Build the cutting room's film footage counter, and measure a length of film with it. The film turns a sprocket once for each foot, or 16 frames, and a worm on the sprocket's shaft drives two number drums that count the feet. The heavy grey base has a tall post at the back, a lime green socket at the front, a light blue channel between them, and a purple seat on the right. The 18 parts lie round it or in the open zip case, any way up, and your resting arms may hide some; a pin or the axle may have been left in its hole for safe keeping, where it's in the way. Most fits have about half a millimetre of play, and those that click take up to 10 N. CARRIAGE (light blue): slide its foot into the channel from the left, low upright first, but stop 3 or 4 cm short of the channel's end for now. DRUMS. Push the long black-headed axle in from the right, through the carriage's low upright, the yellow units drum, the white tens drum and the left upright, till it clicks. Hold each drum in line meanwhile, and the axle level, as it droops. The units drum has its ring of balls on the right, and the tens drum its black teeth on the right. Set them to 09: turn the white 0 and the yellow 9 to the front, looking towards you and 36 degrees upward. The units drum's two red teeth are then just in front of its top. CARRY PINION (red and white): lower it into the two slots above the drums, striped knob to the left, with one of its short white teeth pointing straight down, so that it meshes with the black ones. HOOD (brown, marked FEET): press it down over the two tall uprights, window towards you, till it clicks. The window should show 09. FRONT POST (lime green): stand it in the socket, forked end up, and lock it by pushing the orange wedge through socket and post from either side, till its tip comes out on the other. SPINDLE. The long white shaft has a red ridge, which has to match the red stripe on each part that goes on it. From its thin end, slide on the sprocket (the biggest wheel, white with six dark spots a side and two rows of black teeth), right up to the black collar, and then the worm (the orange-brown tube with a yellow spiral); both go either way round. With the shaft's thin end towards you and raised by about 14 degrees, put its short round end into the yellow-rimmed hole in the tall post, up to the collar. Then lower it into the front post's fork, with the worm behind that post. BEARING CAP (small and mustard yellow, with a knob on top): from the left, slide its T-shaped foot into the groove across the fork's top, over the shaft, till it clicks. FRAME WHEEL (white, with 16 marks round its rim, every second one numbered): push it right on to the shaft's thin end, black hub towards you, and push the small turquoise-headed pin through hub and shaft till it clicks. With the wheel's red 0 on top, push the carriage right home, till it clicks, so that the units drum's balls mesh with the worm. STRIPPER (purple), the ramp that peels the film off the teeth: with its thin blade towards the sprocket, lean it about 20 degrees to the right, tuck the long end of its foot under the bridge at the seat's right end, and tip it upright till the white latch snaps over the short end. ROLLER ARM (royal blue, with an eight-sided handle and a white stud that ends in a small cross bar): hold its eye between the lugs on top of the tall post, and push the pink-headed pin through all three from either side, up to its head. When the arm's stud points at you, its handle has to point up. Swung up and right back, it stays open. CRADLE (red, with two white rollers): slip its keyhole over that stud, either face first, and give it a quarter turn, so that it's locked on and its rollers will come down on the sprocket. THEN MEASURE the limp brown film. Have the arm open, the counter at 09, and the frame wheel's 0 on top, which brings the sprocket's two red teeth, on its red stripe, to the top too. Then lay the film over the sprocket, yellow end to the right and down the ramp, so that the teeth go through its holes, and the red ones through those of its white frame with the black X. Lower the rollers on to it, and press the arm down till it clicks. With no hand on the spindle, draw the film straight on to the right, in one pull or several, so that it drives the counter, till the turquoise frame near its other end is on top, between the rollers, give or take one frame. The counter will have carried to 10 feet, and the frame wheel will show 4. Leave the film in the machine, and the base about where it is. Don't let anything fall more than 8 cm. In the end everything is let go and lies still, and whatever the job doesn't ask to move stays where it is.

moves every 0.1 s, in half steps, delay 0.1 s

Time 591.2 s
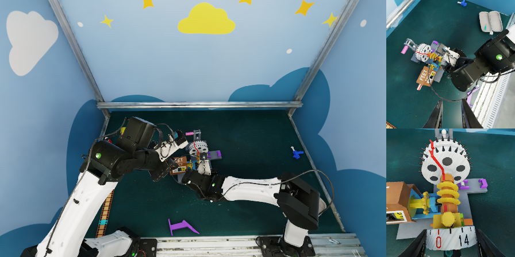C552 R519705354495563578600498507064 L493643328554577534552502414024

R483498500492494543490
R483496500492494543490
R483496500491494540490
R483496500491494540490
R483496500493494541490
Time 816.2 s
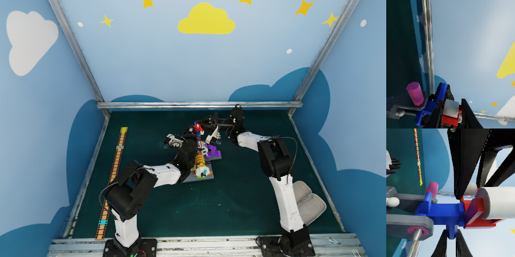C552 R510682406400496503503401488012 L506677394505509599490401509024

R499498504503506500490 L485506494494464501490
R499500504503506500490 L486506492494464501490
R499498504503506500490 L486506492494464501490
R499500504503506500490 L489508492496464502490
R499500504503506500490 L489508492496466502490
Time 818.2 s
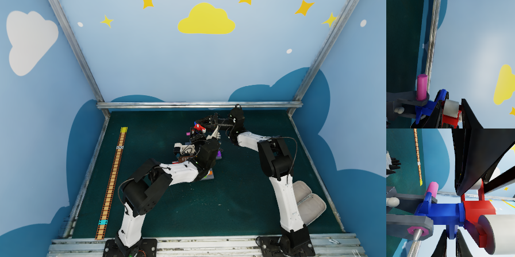C552 R510682406400497503503401489012 L507677392467510594484401504024

R499498504503506500490
R499498504503506500490
R499498504503506500490
R499500504503506500490 L500502500499498502490
R499498504503506500490 L498504499499494502490
R500498503503506500490 L497504498499492502490
R500498503503506500490 L497504498498492499490
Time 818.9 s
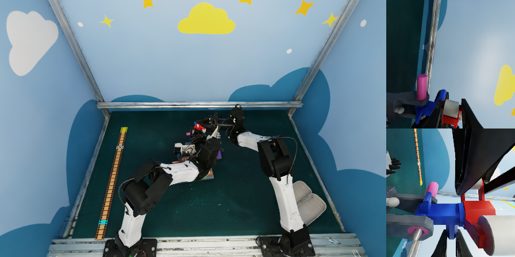C552 R510682406400497503503401489012 L507677392465510593484401504024

R500498503503506500490 L501502498498494499490
R500498503503506500490 L503500500
R499498504503506500490
R499500504503506500490
R500498503503506500490
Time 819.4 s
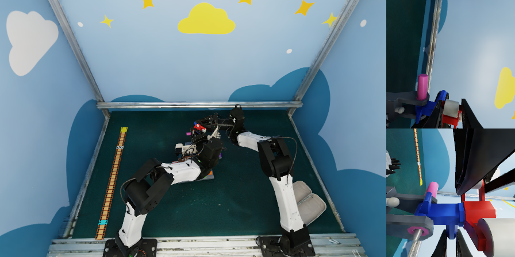C552 R510682406400497503503401489012 L507677391462510592484401504024

R500498503503506500490
R500498503503506500490
R500498503503506500490
R500498503503506500490
R500498503503506500490
R500498503503506500490
R500498503503506500490
R500498503503506500490
R500498503503506500490
R500498503504506498490
R500498503503506500490 L497500498503496500515
R500498503503506500490 L493502495503494500515
R500498503504506498490 L497502483500496500514
R500498503504506498490 L498490472
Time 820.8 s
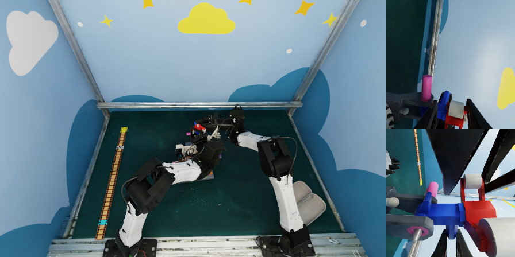C552 R510682406400497503503401489012 L507679392461511592485401505038

R500498503503506500490 L500490466
R500498503506506499490 L499488463
R500498503503506500490 L499486463
R499500504503506500490 L497484466
R499500504501506498490 L497482466503500500500
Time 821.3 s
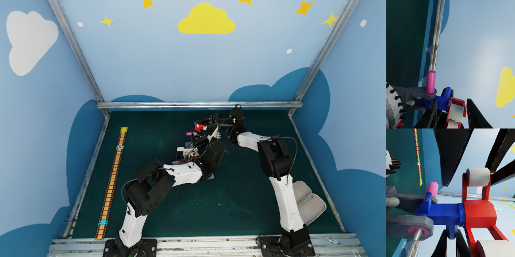C552 R510682406400496503503401488012 L508680388462511592484401505038

R499500504 L497482466
R499500504 L496480468
R499498504501506498490 L496478475
R499498504501506498490 L497474480505500496500
R499498504501506498490 L498470486507500493500
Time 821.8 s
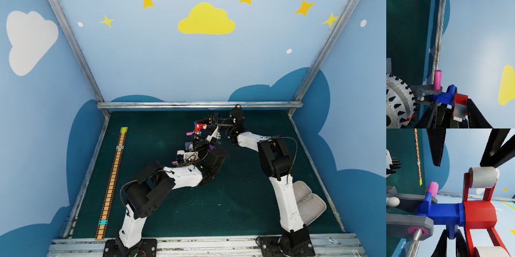C552 R510682406400496503503401488012 L509682384462512592488401508038

R499498504501506498490 L495464489510500490500
R499498504501506498490 L497458490511498488500
R499498504501506498490 L497458493511498488500
R499498504501506498490 L497456493511498488500
R499498504501506498490 L496462495510498490500
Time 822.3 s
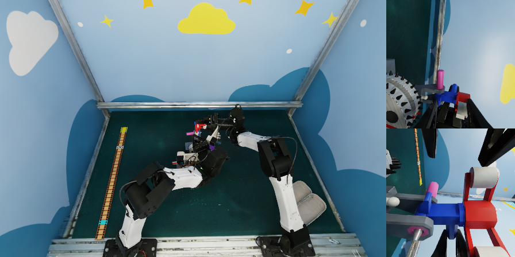C552 R510682406400496503503401488012 L509680383462512592488401507038

R499498504501506498490 L497476498507498493500
R499498504501506498490 L498492499
R499498504501506498490
R499498504501506498490 L498506499
R499498504501506498490 L500506500
